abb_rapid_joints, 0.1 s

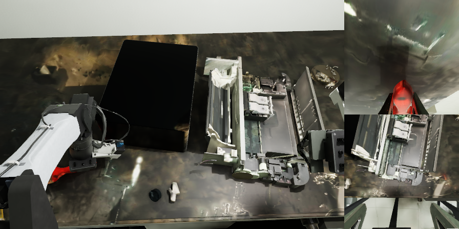R joints -13 76 97 -83 -6 -11, 275 -275 302, 48 0 -88, 0 -100 0, 92. L joints 1 115 85 -63 -14 76, 362 277 49, -5 24 -97, -97 -24 -1, 26. Camera 100 24 699, 55 -2 -83, -4 -100 0
T_ROB_R: MoveAbsJ [-13.1,76.4,97.5,-83.0,-6.1,-11.5], vmax, fine, tool0;
T_ROB_R: g_MoveTo 92.2;
T_ROB_L: MoveAbsJ [1.1,114.6,85.5,-63.3,-13.9,76.5], vmax, fine, tool0;
T_ROB_L: g_MoveTo 26.3;

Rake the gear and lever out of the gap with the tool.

T_ROB_L: MoveAbsJ [1.5,116.2,79.7,-58.0,-19.3,77.1], vmax, fine, tool0;
T_ROB_L: g_MoveTo 0.0;
